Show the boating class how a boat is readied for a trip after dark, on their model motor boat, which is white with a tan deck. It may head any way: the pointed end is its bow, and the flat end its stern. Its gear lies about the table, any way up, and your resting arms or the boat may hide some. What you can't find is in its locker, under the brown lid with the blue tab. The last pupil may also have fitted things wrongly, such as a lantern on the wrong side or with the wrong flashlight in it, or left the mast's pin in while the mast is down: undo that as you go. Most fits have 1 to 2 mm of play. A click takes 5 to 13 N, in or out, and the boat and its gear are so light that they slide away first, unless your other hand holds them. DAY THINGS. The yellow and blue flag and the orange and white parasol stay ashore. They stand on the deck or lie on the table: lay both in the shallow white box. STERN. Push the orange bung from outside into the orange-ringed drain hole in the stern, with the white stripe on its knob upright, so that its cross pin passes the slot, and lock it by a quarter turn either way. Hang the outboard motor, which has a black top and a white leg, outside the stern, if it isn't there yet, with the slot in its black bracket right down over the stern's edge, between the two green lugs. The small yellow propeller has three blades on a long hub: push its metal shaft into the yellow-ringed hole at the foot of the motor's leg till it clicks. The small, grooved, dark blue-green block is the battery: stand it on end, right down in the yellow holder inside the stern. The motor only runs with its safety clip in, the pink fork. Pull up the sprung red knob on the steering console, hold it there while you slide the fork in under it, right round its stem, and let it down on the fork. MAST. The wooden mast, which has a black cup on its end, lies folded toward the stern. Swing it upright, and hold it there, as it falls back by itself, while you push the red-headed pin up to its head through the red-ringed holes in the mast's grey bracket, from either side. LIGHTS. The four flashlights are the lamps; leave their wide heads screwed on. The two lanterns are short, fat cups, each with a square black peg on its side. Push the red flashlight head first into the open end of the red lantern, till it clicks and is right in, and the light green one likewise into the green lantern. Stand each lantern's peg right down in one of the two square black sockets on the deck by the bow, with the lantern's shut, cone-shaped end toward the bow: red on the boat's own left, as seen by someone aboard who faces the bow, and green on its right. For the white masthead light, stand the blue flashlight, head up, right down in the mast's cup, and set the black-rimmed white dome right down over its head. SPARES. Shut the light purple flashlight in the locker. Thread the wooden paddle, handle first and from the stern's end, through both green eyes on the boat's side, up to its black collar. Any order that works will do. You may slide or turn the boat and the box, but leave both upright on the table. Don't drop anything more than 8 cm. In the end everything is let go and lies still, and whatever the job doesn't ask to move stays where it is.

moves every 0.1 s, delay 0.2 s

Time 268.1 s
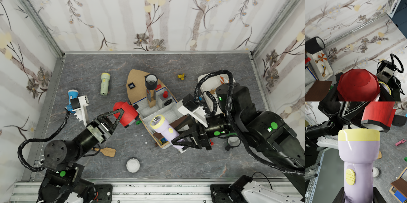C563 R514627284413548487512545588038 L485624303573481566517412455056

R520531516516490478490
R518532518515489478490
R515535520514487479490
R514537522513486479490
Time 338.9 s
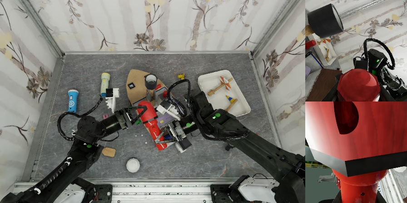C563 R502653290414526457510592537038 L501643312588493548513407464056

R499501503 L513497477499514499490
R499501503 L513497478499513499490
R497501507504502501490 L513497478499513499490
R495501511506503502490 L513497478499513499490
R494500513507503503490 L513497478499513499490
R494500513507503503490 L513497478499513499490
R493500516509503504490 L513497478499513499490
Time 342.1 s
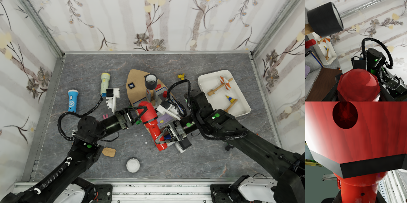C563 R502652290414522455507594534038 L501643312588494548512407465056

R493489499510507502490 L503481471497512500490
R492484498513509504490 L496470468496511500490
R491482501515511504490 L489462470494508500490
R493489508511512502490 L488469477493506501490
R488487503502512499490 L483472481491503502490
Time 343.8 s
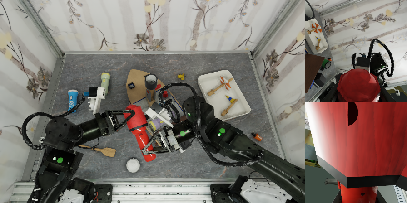C563 R492631278411519458501592540038 L493623298591499542512405472056

R496496506500504499490 L496497499
R496498506500504499490 L498498500
R497499507500504499490
R497499508500505499490
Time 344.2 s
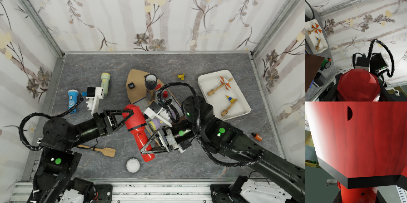C563 R491630277411519458501592539038 L492622298590499543512405472056

R497499508500505499490
R498499507500504499490
R498500506500503499490
R499500505
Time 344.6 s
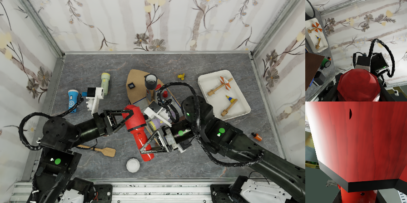C563 R491630278411519459502592538038 L492622298591499542512404474056

R500501503
R500501503
R500501503
R501501502
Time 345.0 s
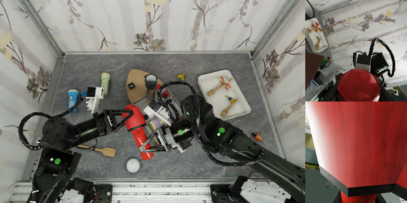C563 R490629278410519460503592539038 L492622298591499542512404474056

R501501502
R501501502
R501501502
R501501502
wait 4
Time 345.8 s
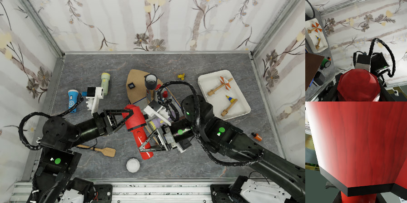C563 R490629279410520461503592538038 L492622298591499542512404474056

hold
R497499506499502499490
R493496512497503498490
R491495516497503498490
R491495518498502499490 L500501498
R493496516 L501502497
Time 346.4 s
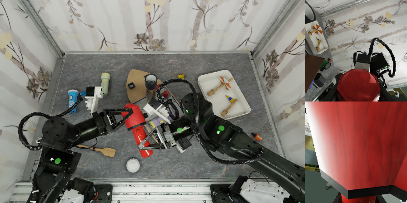C563 R489628282410520462505593537038 L491621299589499545512405473056

R495497513 L501502496
R498499508 L501502497
R500500506500499499490 L501502497
R499499508 L501502497
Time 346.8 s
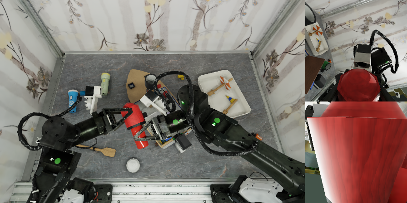C563 R487627286409520464506593537038 L491621299589499545512405472056

R499499510 L501502497
R498499512503500501490 L502502496
R498499514504501501490 L502502496
R497498516505502501490 L502502496
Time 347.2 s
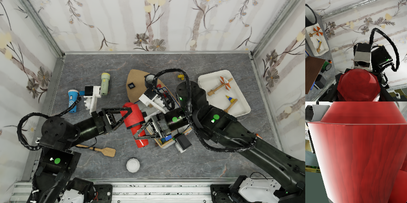C563 R487626287410521461506593536038 L491621300589499545512405472056

R497498515505503501490 L503502495
R497499513504503502490 L504502494499503500490
R498499513504504502490 L504503494498504500490
R497499513504504502490 L504503494498504500490
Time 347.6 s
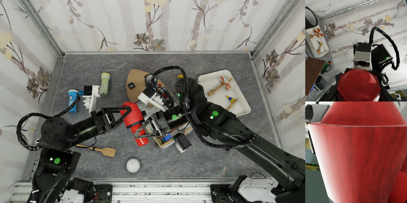C563 R487626287411521459505593536038 L491621300589498547513405472056

R497499513504504502490 L504503493498504500490
R497499513504504502490 L504503493498504500490
R497499512504504502490 L504503494498504500490
R497499513504504502490 L504503493498504500490
R497499513504504502490 L504503493498504500490
R497499513504504502490 L504503493498504500490
R497499513504504502490 L504503493498504500490
R497499513504504502490 L504503493498504500490
R497499513504504502490 L504503493498504500490
R498500507503502501490 L504503493498504500490
R498501502502501500490 L504503493498504500490
R498502502502501500517 L504503493498504500490
R498501502502501500517 L504503494498504500490
R498501502502501500516 L504503494499503500490
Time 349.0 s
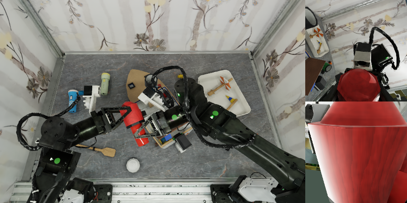C563 R487626287411521459506593536038 L491621300589498546513405472056

R497501496 L502503499
R497501496 L502502499
R497500496
R506497500
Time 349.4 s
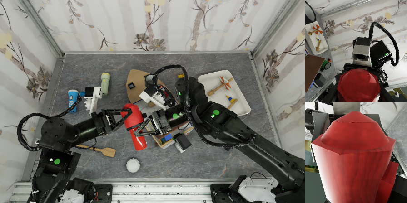C563 R487627289411523461507593537054 L491621299590499544512404473056

R513496503
R518494505
R515494504
R514495500
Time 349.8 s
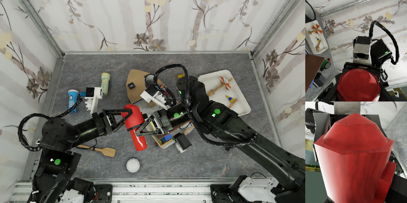C563 R489626290411523461507592537054 L492622298590499544512404473056

R513496497
R514496496
R513497495498498500500 L499499502
R512498491497496499500 L497498505
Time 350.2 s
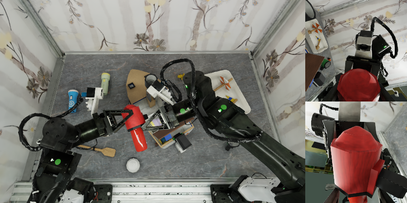C563 R493625294410523463507592539054 L492622298591499542511404473056

R511497489498495500500 L497498505
R511497488498494501500 L497498506
R509498486498494501500 L497498506500497500490
R506498484498493501500 L497498506500497500490
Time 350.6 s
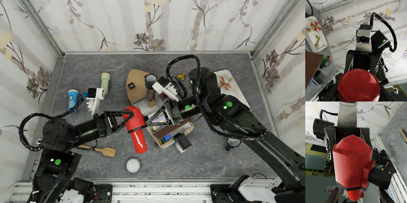C563 R496624297409524466509592539054 L492622297591499541511404473056

R504497480497492501500 L497498507500496500490
R503497478496491501500 L497498507500496500490
R503498478495491501500 L497498506500496500490
R503498478495492501500 L497498505500497500490
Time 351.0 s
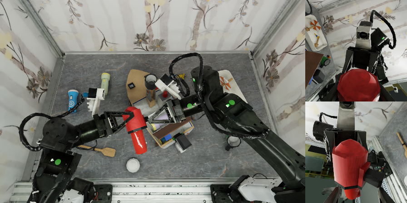C563 R497624299408525469510591541054 L492622296592499540511405472056

R502498480495492501500 L498497504
R503497484496493502500 L498497503
R501499487497494501500 L498497502
R500500491498496501500 L499498501
